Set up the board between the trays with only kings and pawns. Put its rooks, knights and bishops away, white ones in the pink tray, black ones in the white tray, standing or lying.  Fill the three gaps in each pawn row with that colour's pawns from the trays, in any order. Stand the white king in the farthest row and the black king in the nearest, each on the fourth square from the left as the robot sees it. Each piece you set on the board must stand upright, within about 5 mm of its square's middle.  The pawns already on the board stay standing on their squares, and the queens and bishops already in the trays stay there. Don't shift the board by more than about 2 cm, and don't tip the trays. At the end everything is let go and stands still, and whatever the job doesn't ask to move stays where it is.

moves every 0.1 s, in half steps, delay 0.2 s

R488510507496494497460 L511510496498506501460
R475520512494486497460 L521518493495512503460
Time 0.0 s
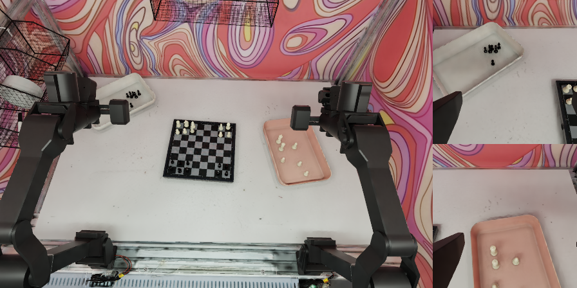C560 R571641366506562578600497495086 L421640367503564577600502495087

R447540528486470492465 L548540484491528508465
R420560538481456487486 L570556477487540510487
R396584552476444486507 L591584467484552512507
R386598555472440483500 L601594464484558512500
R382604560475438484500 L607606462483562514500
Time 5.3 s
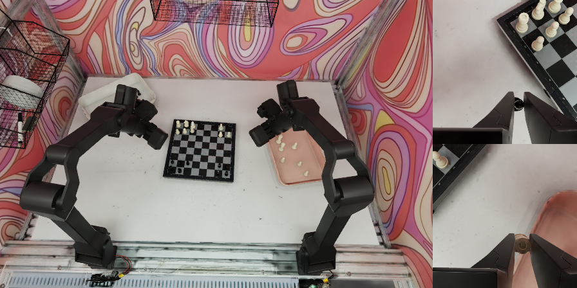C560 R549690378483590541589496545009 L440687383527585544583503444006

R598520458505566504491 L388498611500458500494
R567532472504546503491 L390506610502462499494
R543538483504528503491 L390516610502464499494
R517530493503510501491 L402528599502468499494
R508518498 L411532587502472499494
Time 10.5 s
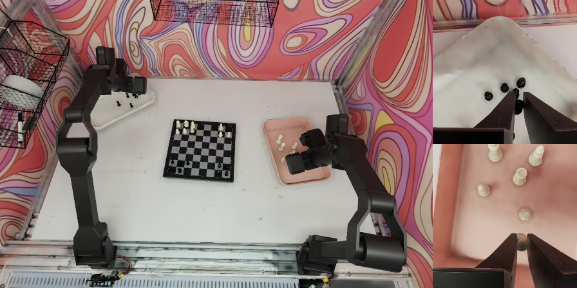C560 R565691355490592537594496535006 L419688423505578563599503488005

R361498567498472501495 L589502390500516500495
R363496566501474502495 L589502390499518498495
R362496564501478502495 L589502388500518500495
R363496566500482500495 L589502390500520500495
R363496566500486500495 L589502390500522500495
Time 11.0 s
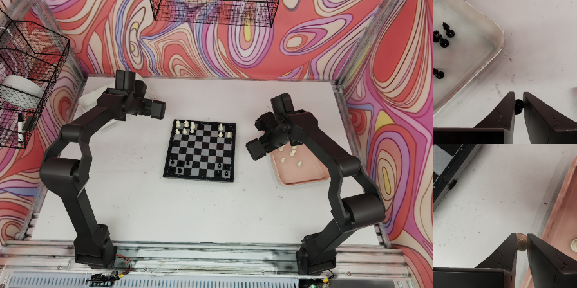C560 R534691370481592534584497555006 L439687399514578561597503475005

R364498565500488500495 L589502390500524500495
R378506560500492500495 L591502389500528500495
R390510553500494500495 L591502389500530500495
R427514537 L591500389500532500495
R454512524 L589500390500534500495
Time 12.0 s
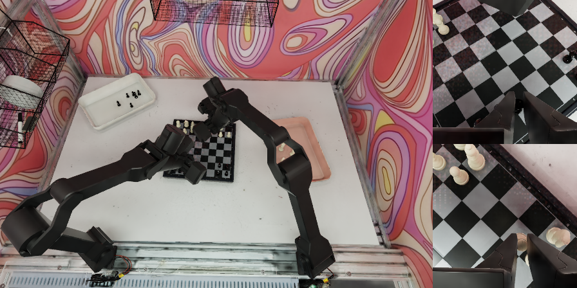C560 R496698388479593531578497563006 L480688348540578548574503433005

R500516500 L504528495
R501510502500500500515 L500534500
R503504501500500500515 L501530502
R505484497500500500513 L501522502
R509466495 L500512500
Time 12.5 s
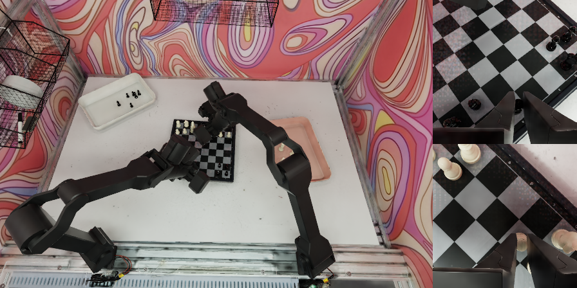C560 R496701388479592532578497562024 L482694346541578547573503431005

R536440487500506500500 L500504500500500500518
R561424477500512500500 L500500500500500500518
R597450461500522500500 L500482500500500500516
R622480452500526500500 L501462502
R641502448497532499500 L494452501497492499500
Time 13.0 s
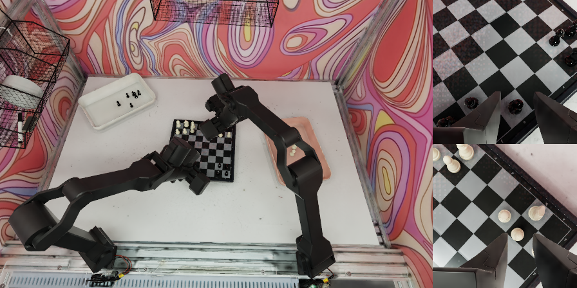C560 R507688383481592533582497557019 L482695346541578547573503431023

R642504447498534501500 L486452499494484501500
R641508446500536500500 L468474500488460502500
R643514445500540500500 L453498499484444504500
R643526445500544500500 L445518501487434505500
R643536445500546500500 L445526501491436505500
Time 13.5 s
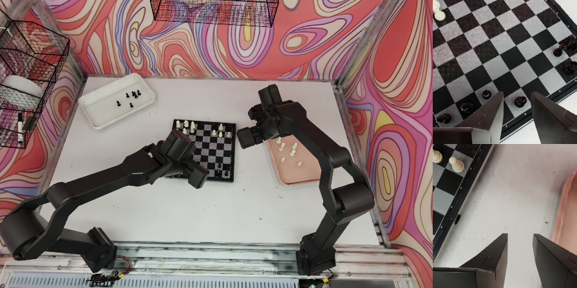C560 R543688371492592537596497529019 L476687346528582550587500451022

R629546452500544500500 L462522501496454505500
R616548458500540500500 L477516499497470504500
R579536469498528501500 L491508500500488500500
R550524479498518501500
R519508494500508500500
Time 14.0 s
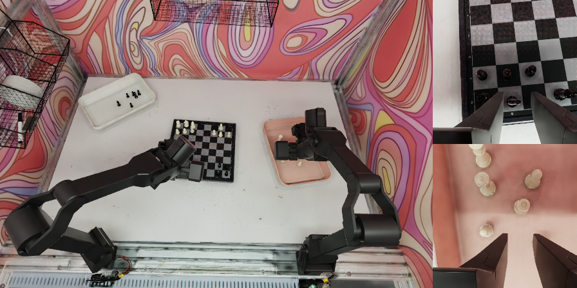C560 R574698359505592538600497494019 L468692346506585553599503485022

R507504496
hold
hold
hold
hold
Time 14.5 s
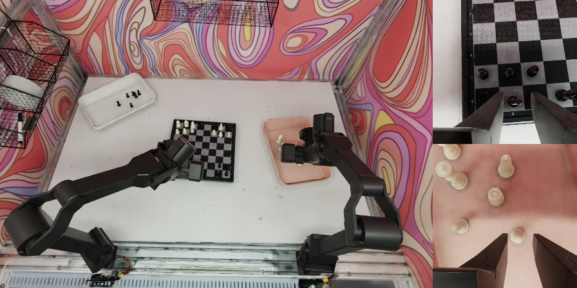C560 R576699358506592538600497491019 L468692346506585553599502484022

R501516502 L499514503
R501530502 L500528504499500503500
R502536499 L501536502
R501532502 L500530500
R500524500 L500520500
R500514500 L498514501
R500506500500502500481 L500508500500500500478
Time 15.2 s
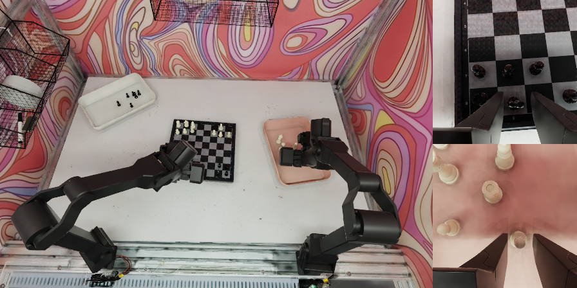C560 R577706359506592538600497491019 L468698346506585552599503484022

R500502500500502500481 L497504499500500500478
R499478498500500500493 L497484499500500500489
R499458498500500500494 L497466499500500500490
R502444499500500500494 L500452500500500500490
R499442498500500500494 L500452500
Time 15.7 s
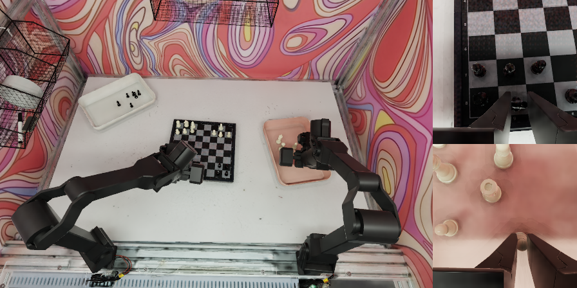C560 R577702358507592537599497490006 L468696346506585553599503484010

R500462500 L500470500
R500488500 L500490500
hold
hold
hold
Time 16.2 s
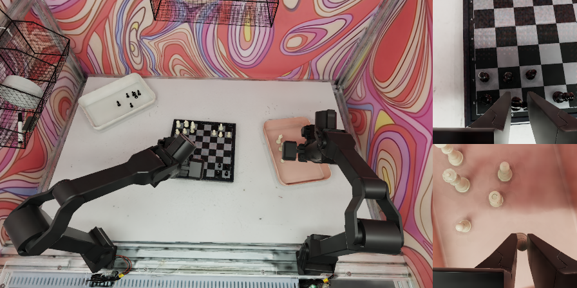C560 R577695358507592538599497490006 L468690346506585552599503484010

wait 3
R484486504500494500494 L490488510500496500490
R471472509500488500494 L477476520500494500490
R433476524500474500494 L450480546500486500490
R407486534500462500494 L428492568498482501490
R375494543500452500494 L407498587496478500490
R362496548500448500494 L396496597497476499490
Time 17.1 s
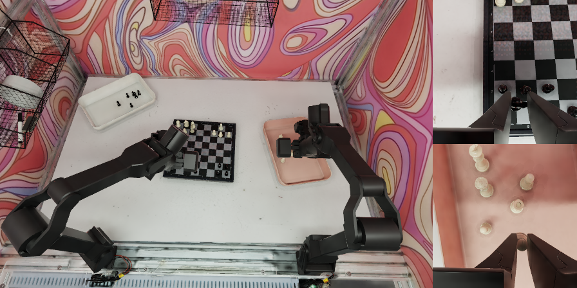C560 R562691364499592538599497510006 L457687357500586552600503495010

R357496551502450499494 L389498601500476500490
R357494551502452499494 L392498602500480500490
R357496551500456500494 L391498600500484500490
R358496550500458500494 L392496602500486500490
R358494550502462499494 L392496602502490499490
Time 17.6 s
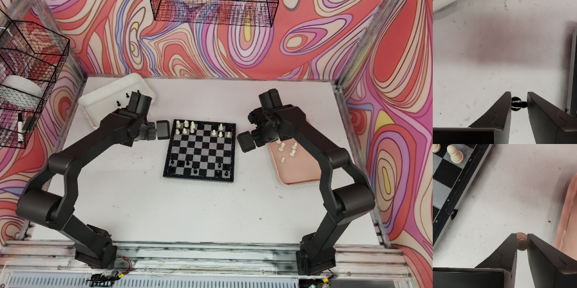C560 R529691375485592535588497547006 L433687379492586550599503512010

R358496550502464499494 L392498602502492499490
R373500544502468499494 L391510600501496502490
R386508539500472500494 L392522602501498502490
R423512527500482500494 L404534591503500501490
R453510518500490500494 L413536581
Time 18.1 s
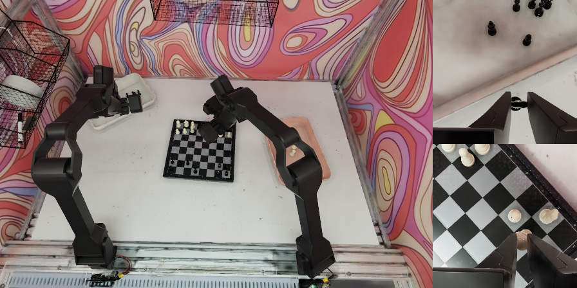C560 R495693386475592529570496571006 L405689405488586550598503518010

R483520510 L440530557503502501490
R494530506 L463516537
R498534501 L486522515
R499528503 L495530507
R500518500 L498534501
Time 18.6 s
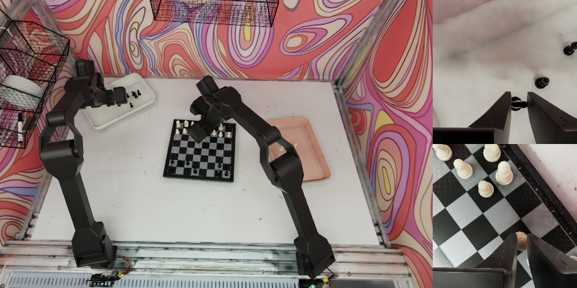C560 R489700388474593528567497574006 L392697418489585552599503517010

R500512500 L500532500
R500506500500500500517 L500520500
R500502500500500500517 L502514499
R499482498500500500515 L501504502500500500515
R501466497 L501500502501500502515
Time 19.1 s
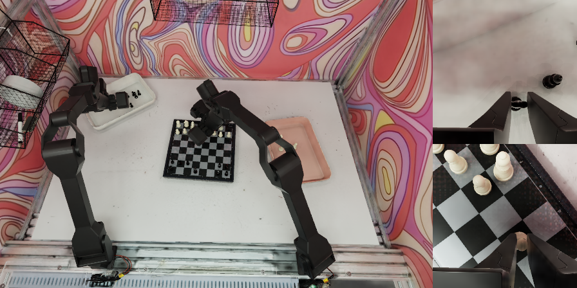C560 R489702388474592528567497574026 L392703417489585552599503517010

R490448506506496510500 L500482500500500500514
R481446511512492516500 L501466497
R456464525524482530500 L508452509503502501500
R439480534533476539500 L514450517
R448496529528480533500 L532468537507508501493
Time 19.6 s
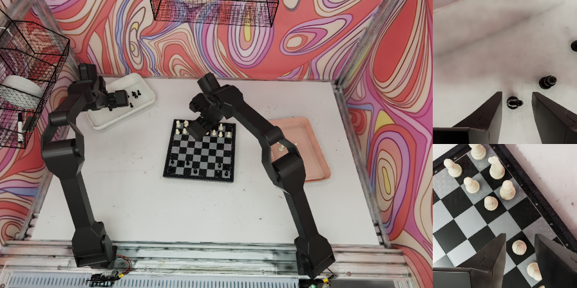C560 R483692391458584535562498579022 L392697419489584552599503516023

R463496521519484521500 L547488554512510500493
R483492510510492510500 L556500563513512502500
R495496503505498504500 L557496564513512502505
L538494547510508501500
L524496530507504501500
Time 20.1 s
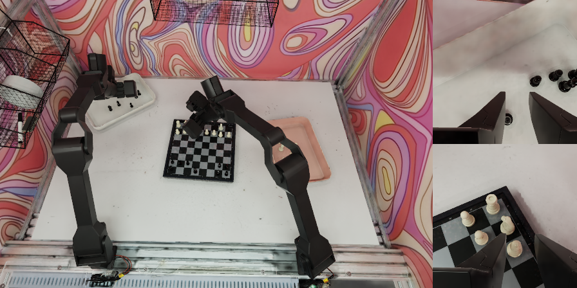C560 R477692395444573539555497584022 L403694431493580560600503508016

R501496502 L507500512
L502500503
hold
hold
hold
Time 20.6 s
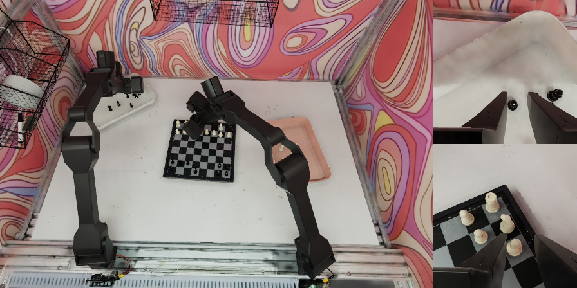C560 R477691395444573540555497584022 L406694434493578562600503507016

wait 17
R492514502497498495500 L498522505
R486528503492498491500 L500540512
R490534506495500491500 L499548507
R495532503 L499544503
R499522503 L499528503
R501512502 L500518500
R500506500500500500478 L503506501500502500484
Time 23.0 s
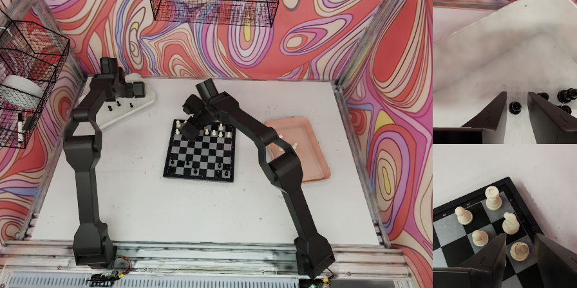C560 R475698395447576537554497584022 L406704436493578562600503507016

R500502500500500500478 L500502500500500500484
R500484500500500500492 L498476501502500499494
R503466501500500500493 L499458498500500500495
R502452499500500500493 L499442498500500500495
R499448498501500502493 L502438499
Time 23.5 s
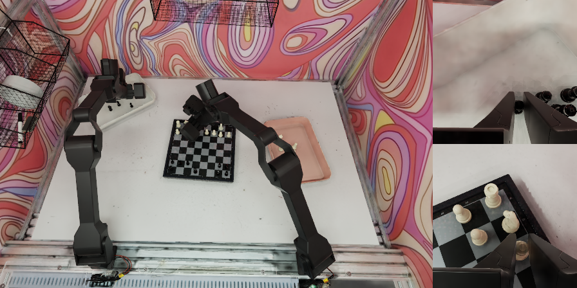C560 R475696395447576537554497584008 L406701436493578562600503507005

R502472499 L502464499
R501492502 L500486500
hold
hold
hold
